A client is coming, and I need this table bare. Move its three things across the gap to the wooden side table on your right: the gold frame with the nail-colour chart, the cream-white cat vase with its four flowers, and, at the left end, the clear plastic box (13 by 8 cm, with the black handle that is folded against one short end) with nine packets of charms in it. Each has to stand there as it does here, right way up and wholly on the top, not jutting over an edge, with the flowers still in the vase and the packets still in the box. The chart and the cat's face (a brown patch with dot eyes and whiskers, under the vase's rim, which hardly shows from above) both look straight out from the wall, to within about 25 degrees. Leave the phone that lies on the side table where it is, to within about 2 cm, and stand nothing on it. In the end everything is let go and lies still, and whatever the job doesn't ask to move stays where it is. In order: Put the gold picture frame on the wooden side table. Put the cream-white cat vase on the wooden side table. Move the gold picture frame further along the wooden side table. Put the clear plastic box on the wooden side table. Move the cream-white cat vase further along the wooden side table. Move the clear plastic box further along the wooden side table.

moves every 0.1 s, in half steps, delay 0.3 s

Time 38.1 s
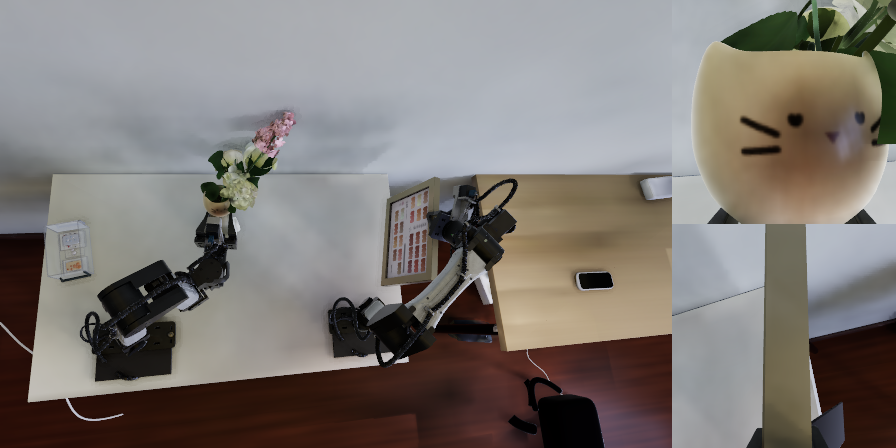C571 R617722323480579558596528493019 L479755327507502600600497493052

L496518489492500508500
L495518491491500509500
L496518494493500510500
L497518497494500508500
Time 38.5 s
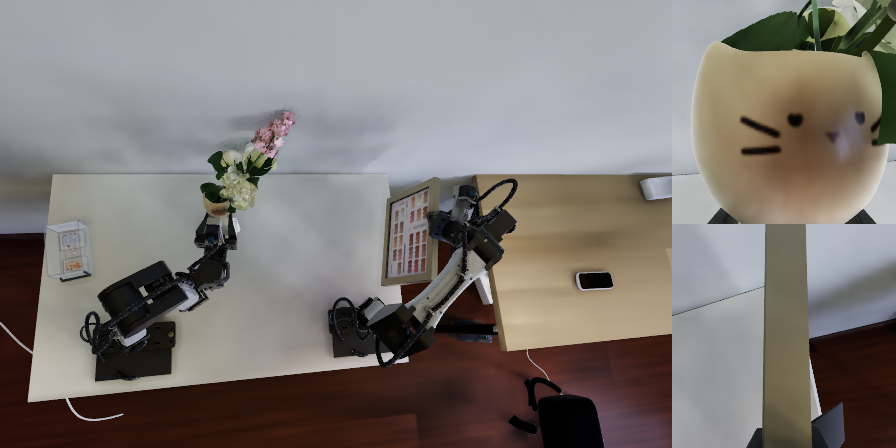C571 R617722323480579558596528493019 L479755326507502600600497493052

L498516499494500508500
L498516499494500508500
L498516499494500508500
L498516499497500507500
